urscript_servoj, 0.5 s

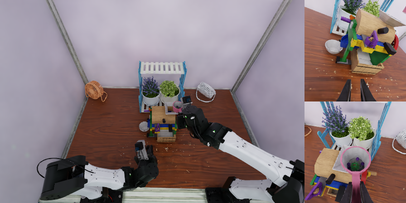R joints 45 73 63 -25 26 18, 321 -87 256, 83 20 -52, 24 -97 -1, 12. L joints -77 75 19 24 -61 -52, 202 72 119, 94 -22 -27, -10 -92 37, 16. Camera -115 58 882, 64 0 -77, 0 -100 0
servoj([0.7788, 1.2808, 1.0984, -0.4316, 0.4578, 0.3159]) # right
rq_move(223) # right
servoj([-1.3375, 1.3175, 0.3319, 0.4243, -1.0568, -0.9013]) # left
rq_move(212) # left

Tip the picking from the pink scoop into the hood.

servoj([0.9354, 1.4879, 1.2397, -0.4309, 0.6359, 0.4600]) # right
rq_move(255) # right
rq_move(214) # left
